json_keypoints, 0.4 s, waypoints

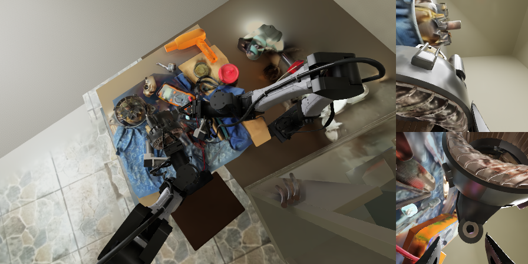R 297 -26 85, 64 64 -43, 7 51 86, 52. L 261 87 125, 99 -16 -2, 1 -8 100, 23. Camera 83 76 780, 16 -12 -98, -60 -80 0
{"right": {"points": [220.1, -103.1, 136.1, 294.3, -44.5, 53.9, 299.2, -8.1, 115.9]}, "left": {"points": [142.5, 106.6, 127.7, 261.0, 85.6, 146.7, 260.7, 88.9, 104.1]}}

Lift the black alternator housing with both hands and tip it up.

{"right": {"points": [244.5, -148.6, 159.7, 282.4, -66.9, 72.7, 298.4, -38.1, 136.2]}, "left": {"points": [145.5, 106.2, 122.7, 264.1, 86.6, 129.3, 263.6, 86.7, 109.3]}}
